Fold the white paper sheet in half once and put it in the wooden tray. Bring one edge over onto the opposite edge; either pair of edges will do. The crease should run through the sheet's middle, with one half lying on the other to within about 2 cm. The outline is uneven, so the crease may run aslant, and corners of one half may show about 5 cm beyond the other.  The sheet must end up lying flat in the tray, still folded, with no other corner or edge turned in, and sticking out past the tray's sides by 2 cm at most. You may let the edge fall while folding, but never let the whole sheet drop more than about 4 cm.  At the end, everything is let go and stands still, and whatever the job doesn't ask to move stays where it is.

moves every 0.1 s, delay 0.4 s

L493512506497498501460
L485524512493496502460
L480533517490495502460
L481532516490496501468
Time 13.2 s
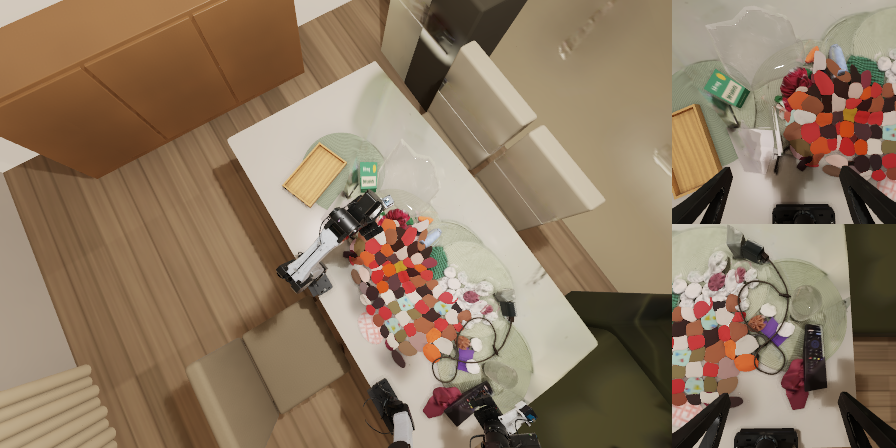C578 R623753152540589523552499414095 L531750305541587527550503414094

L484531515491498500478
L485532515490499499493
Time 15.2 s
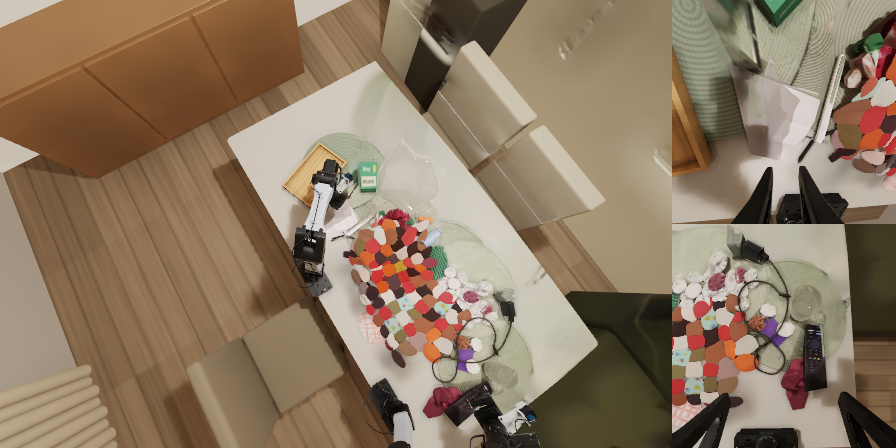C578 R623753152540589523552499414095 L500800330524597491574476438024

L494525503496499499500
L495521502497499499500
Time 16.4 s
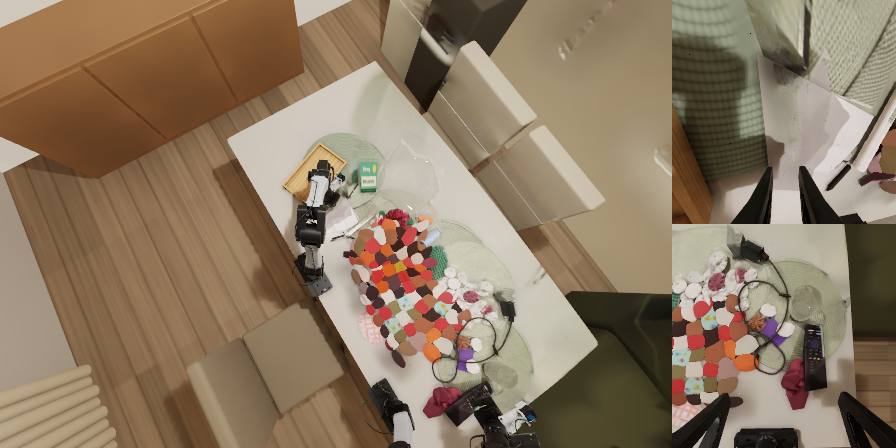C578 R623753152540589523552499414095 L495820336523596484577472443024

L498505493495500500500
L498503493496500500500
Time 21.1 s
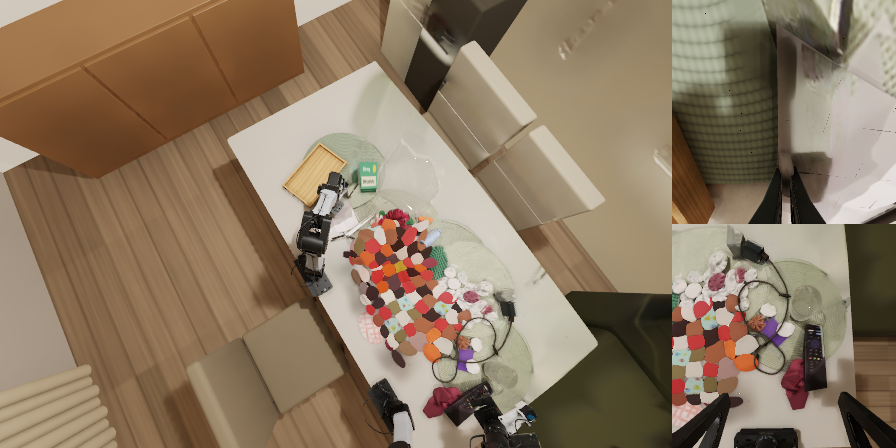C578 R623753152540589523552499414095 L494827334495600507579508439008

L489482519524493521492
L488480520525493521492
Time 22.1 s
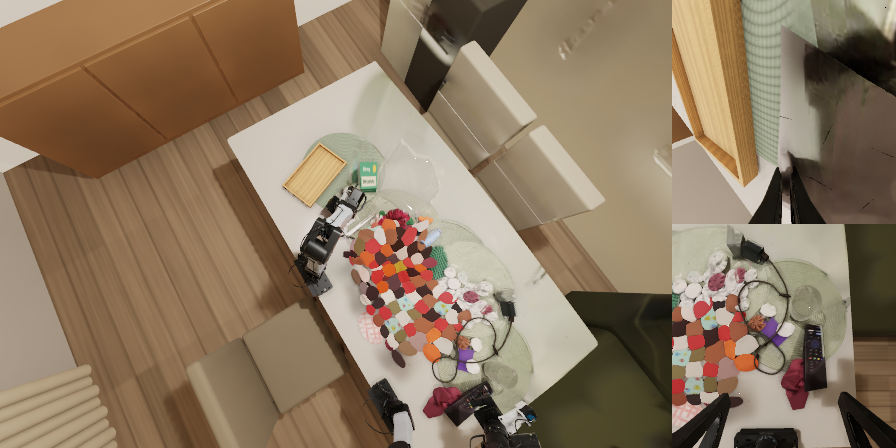C578 R623753152540589523552499414095 L491823338454578542564562455008

L500493505505499501492
L502495504503499501492
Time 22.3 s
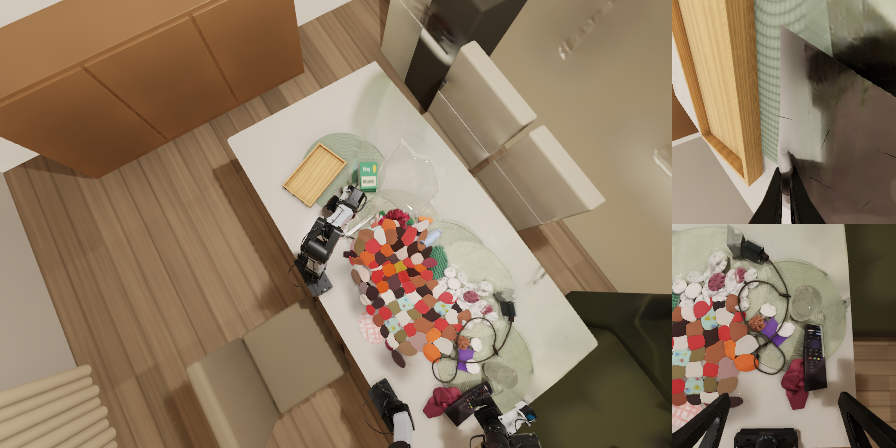C578 R623753152540589523552499414095 L490822338453577543564563457008

L502496502
L502497502
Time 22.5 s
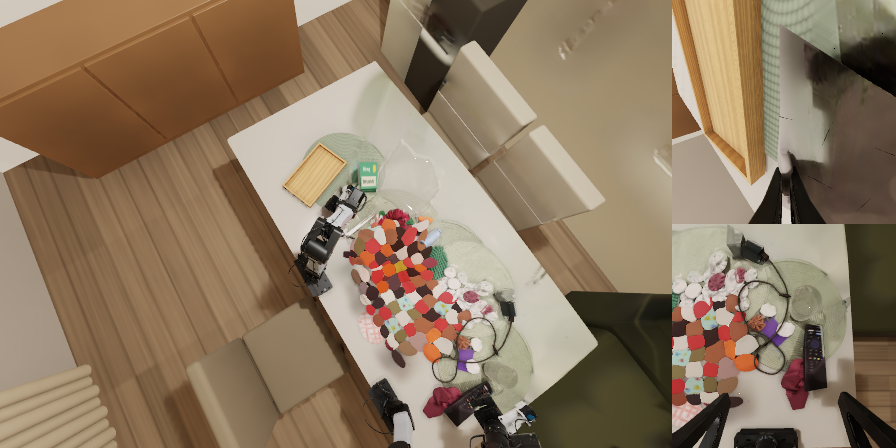C578 R623753152540589523552499414095 L490822339452575544564565459008

L501498502
L501498501
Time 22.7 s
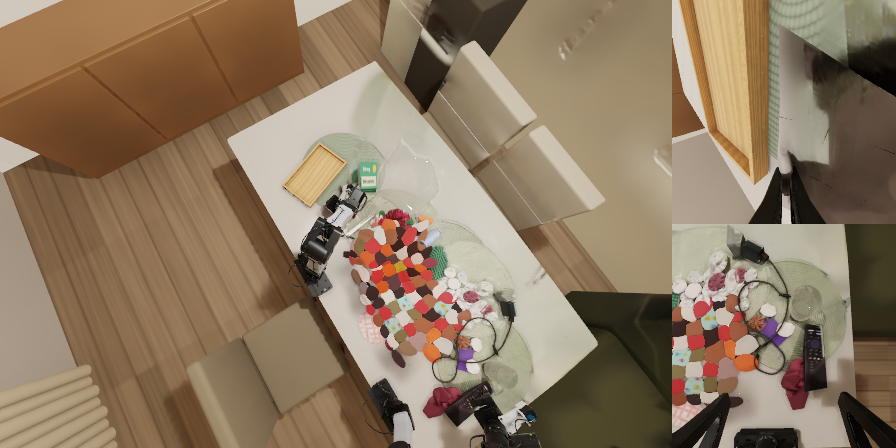C578 R623753152540589523552499414095 L490821339451574546563566460008

L500500500
hold
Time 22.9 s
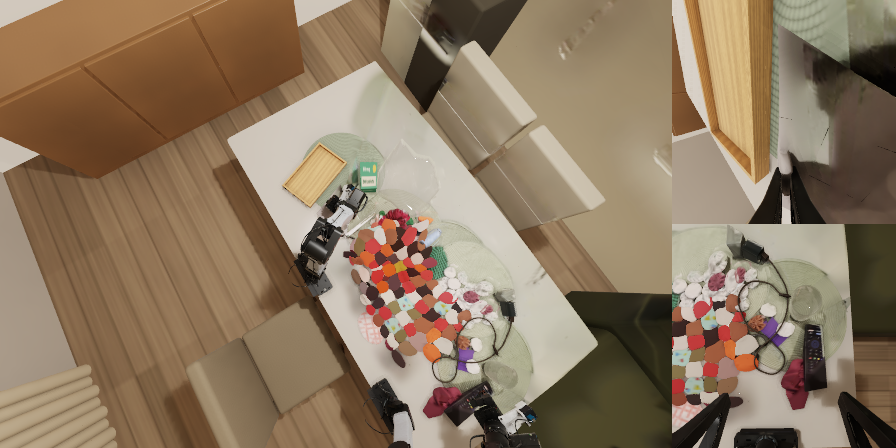C578 R623753152540589523552499414095 L490821340451574546563567461008

hold
hold
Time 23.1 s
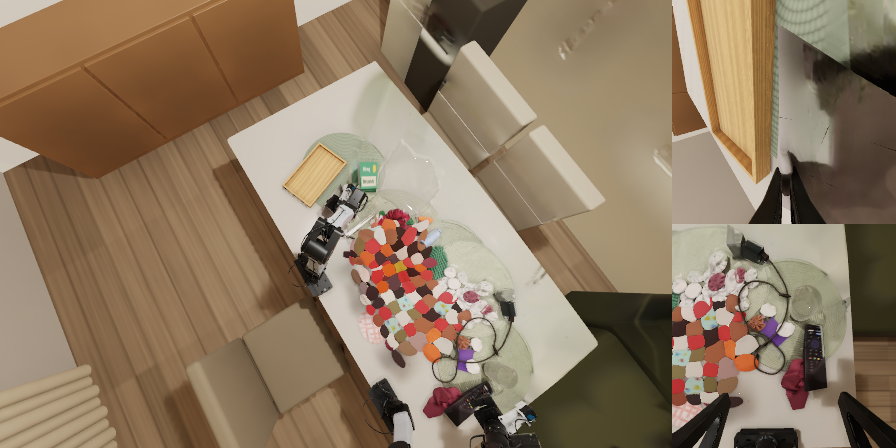C578 R623753152540589523552499414095 L490820340451573547563567462008

hold
hold
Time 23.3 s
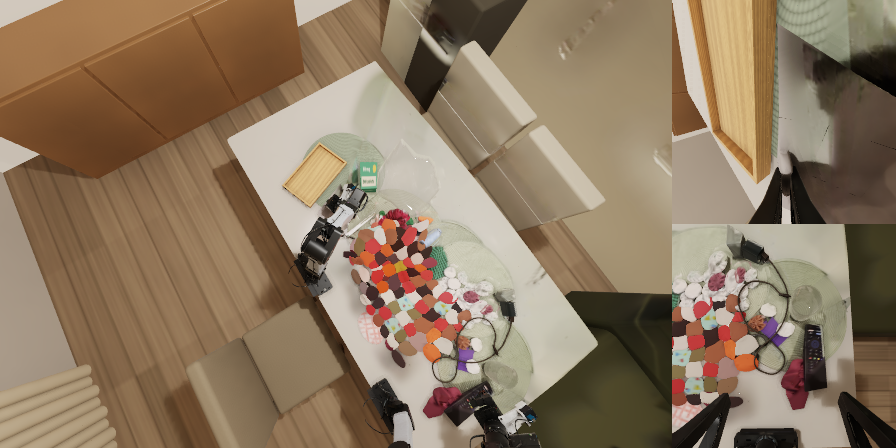C578 R623753152540589523552499414095 L490820340450573546563567461008

hold
L491489516504497505492
L482477532508493510492
L476472542511491513492
L471471541511490515492
L472476532508492515492
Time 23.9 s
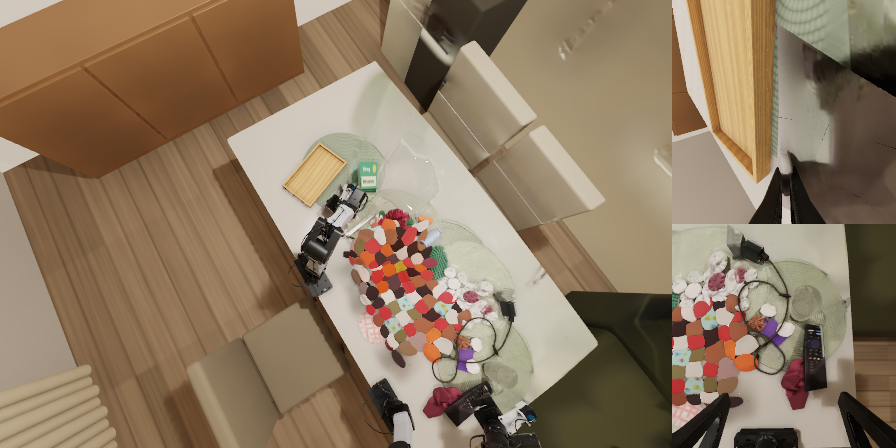C578 R623753152540589523552499414095 L490819342449572547563568463008

L472483532506494513492
L471488533505496512492
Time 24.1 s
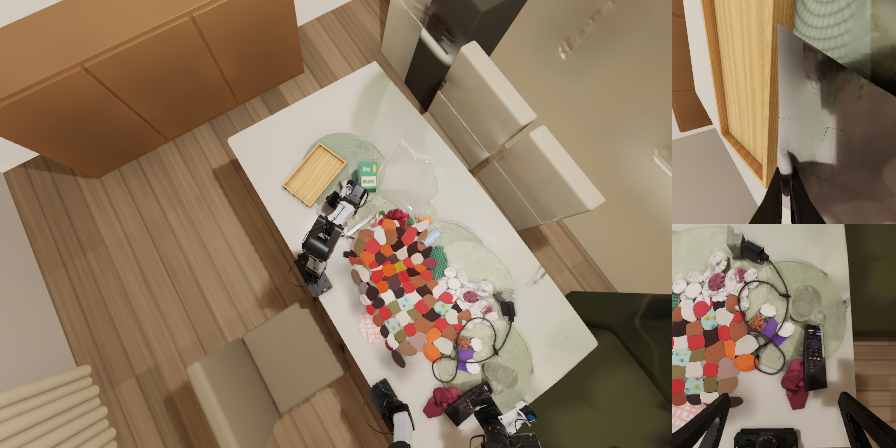C578 R623753152540589523552499414095 L488816348445568548562572469008

L475492530504497509492
L477494531504498508492
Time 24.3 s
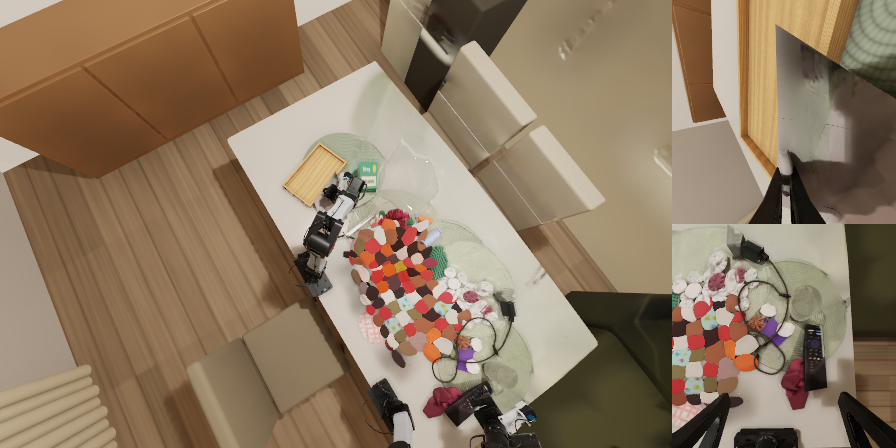C578 R623753152540589523552499414095 L484812354438562548558577476008

L480495531504499506492
L480496531505499505492
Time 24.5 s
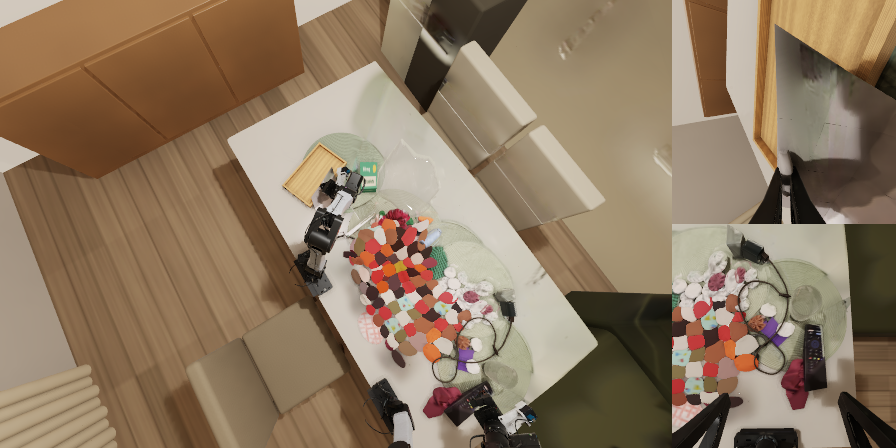C578 R623753152540589523552499414095 L480811358433558547555581479008

L485496522504499504492
L488496519504500504492
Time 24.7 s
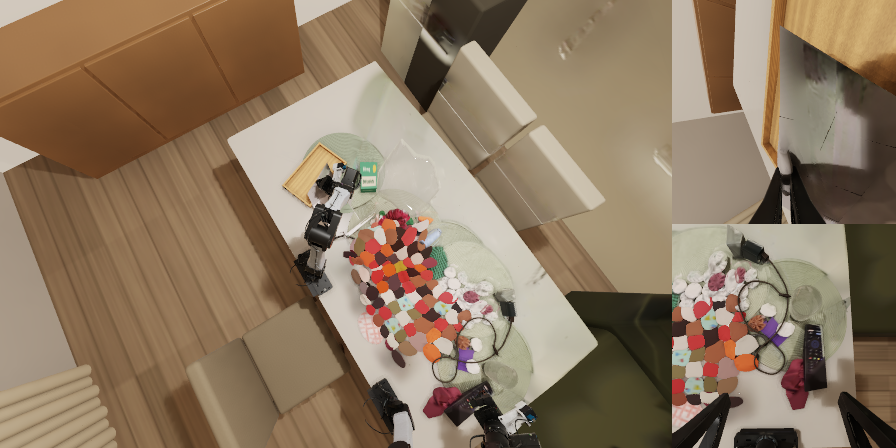C578 R623753152540589523552499414095 L476811362430555546552583480008

L491496518503500503492
L490496518503500503492
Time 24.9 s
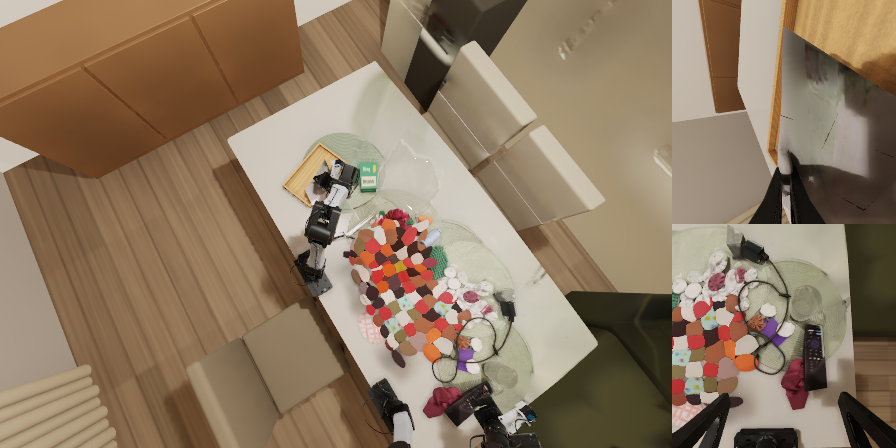C578 R623753152540589523552499414095 L473811367429553546551584482008

L489497516503499502492
L490497513503499502492
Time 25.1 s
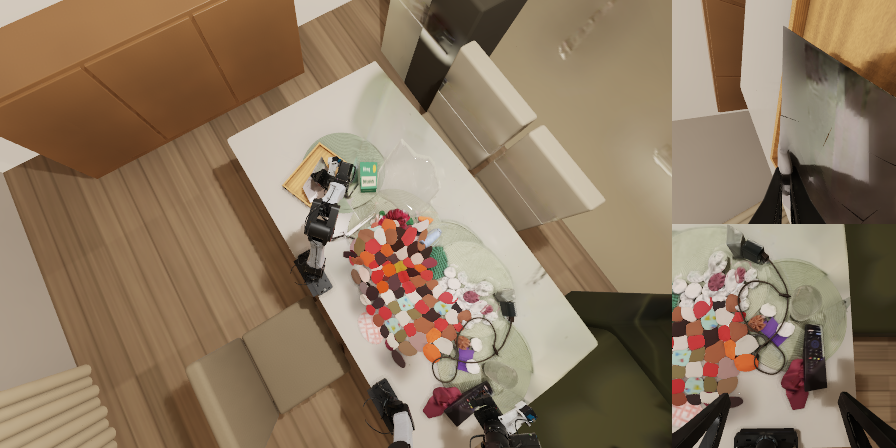C578 R623753152540589523552499414095 L471811369428551547549585482008

L492497513503499502492
L492497512503500502492
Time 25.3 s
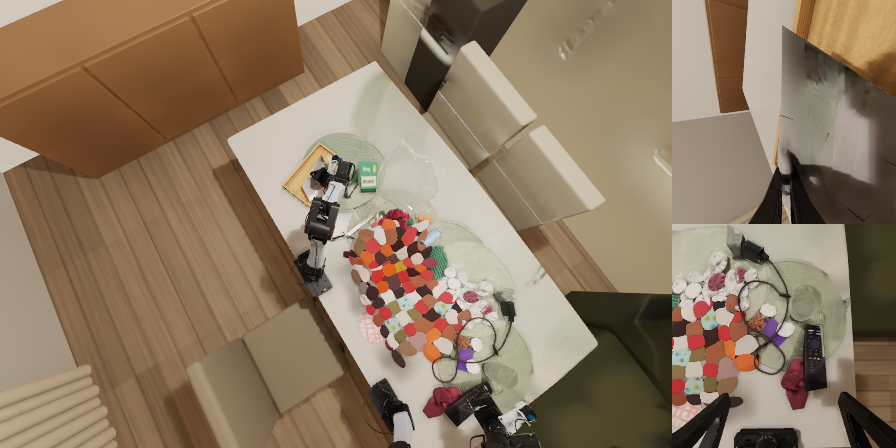C578 R623753152540589523552499414095 L470811372428551547549586483008

L492497512503500502492
L492497511503499502492
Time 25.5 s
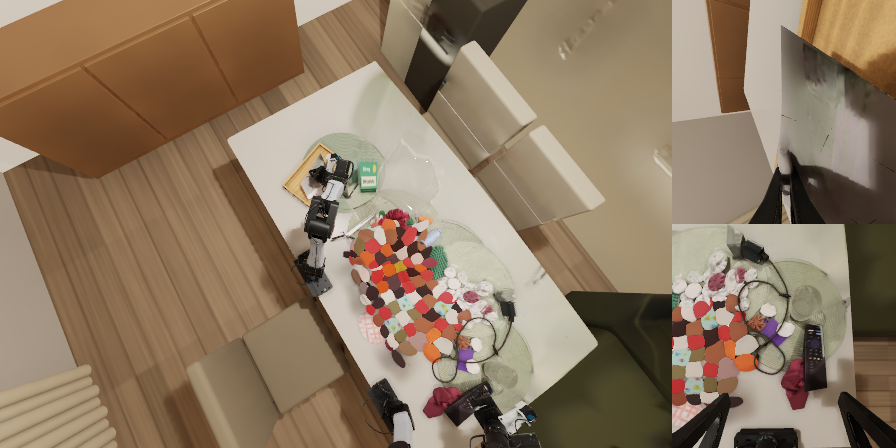C578 R623753152540589523552499414095 L469811373427550547548586483008

L494497509503499502492
L496497506
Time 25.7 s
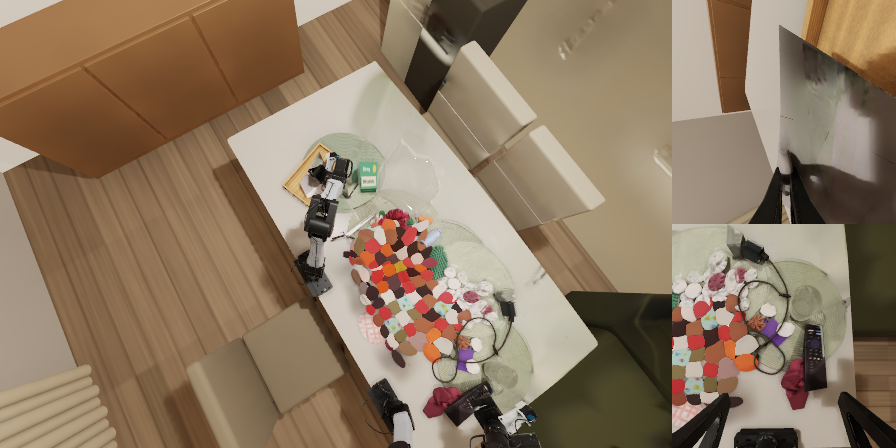C578 R623753152540589523552499414095 L468811375427549547548586484008

L497497504
L497497503
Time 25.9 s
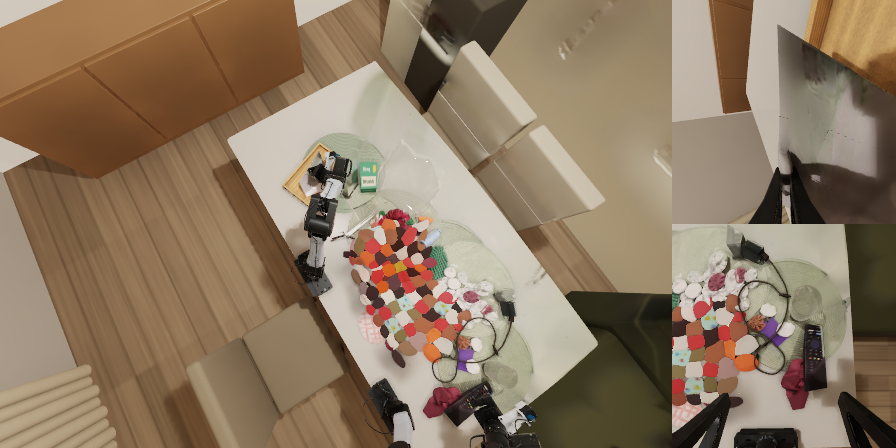C578 R623753152540589523552499414095 L467811376426549547547587484008

L497497503
L497498503
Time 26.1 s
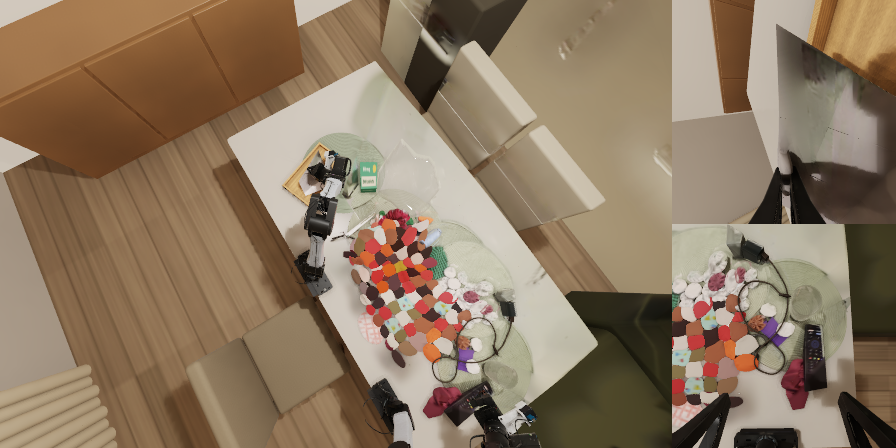C578 R623753152540589523552499414095 L467812376426548547547587484008

L497499502
hold
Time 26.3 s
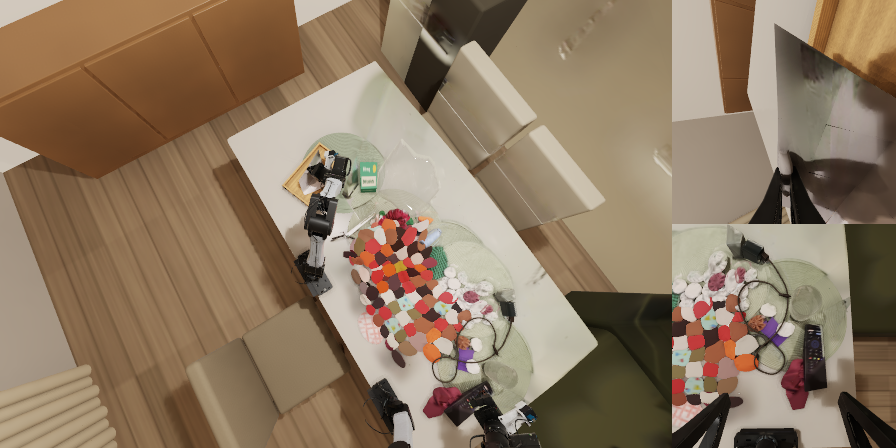C578 R623753152540589523552499414095 L467811377426548547546587485008

hold
hold
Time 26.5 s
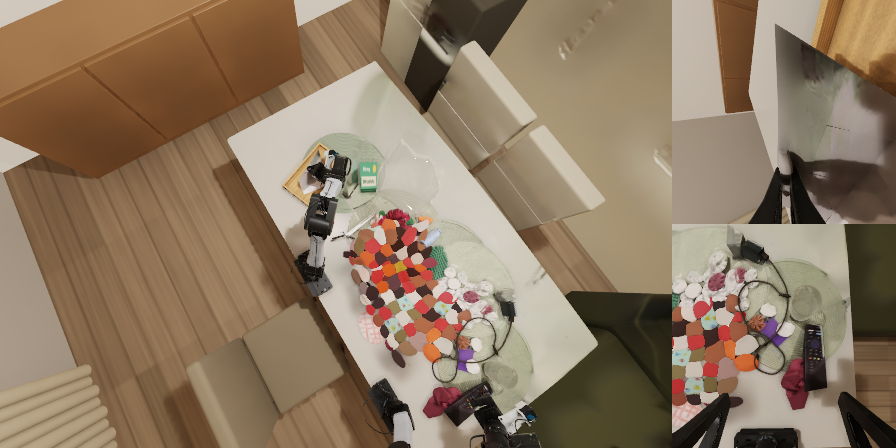C578 R623753152540589523552499414095 L467811377426547548546588486008

hold
L508503494
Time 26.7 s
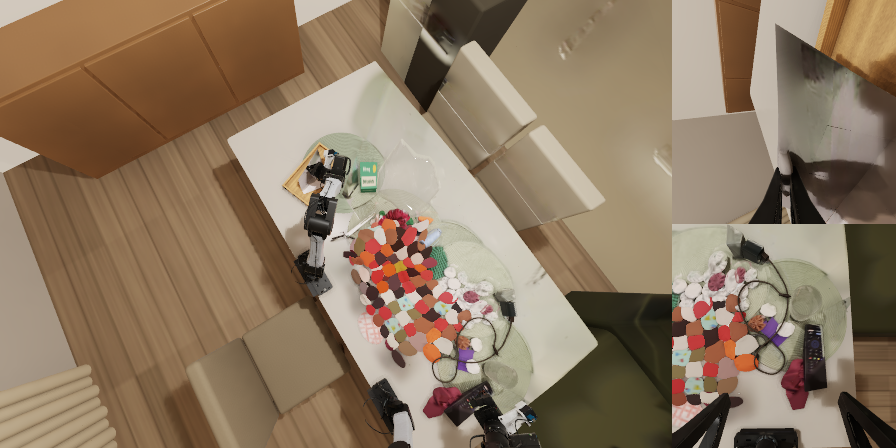C578 R623753152540589523552499414095 L466811377425546548546588487008

L516506490
L523505485
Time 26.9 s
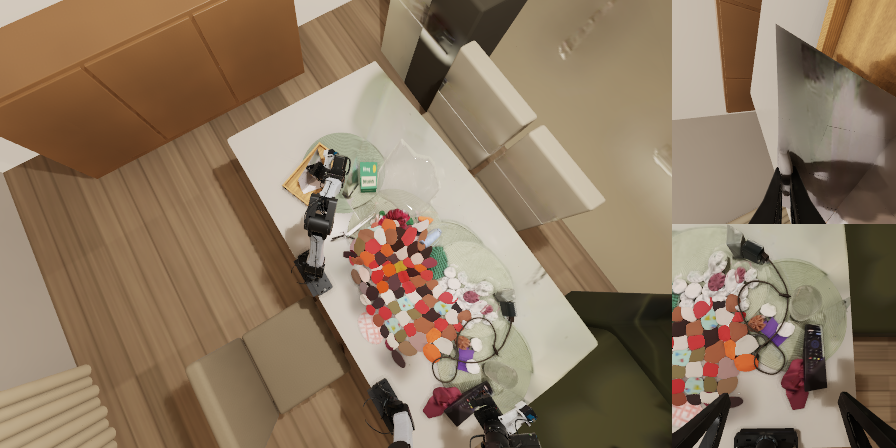C578 R623753152540589523552499414095 L466810377425546548546588487008

L529505481
L529507479
L526508478
